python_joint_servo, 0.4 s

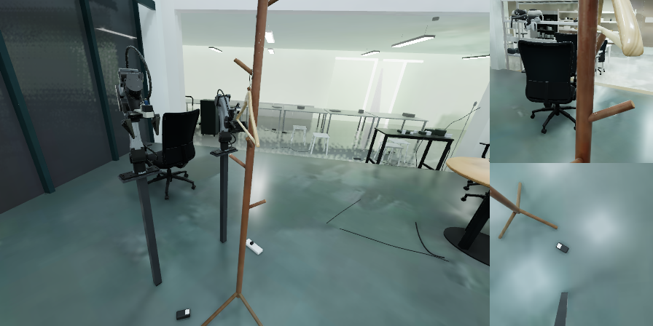R joints -13 78 98 -83 -5 -11, 280 -358 1178, 46 -1 -89, 0 -100 1, 93. L joints -25 65 24 49 5 -2, 333 142 1148, 86 -49 12, -49 -87 2, 70. Camera 1148 -680 1417, -63 67 -38, 71 70 5
right.servo_j([-0.221, 1.359, 1.709, -1.449, -0.092, -0.200])
right.gripper.move(0.093)
left.servo_j([-0.428, 1.142, 0.411, 0.850, 0.085, -0.033])
left.gripper.move(0.070)

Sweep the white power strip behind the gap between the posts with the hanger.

left.servo_j([-0.490, 1.139, 0.330, 1.148, 0.061, -0.030])
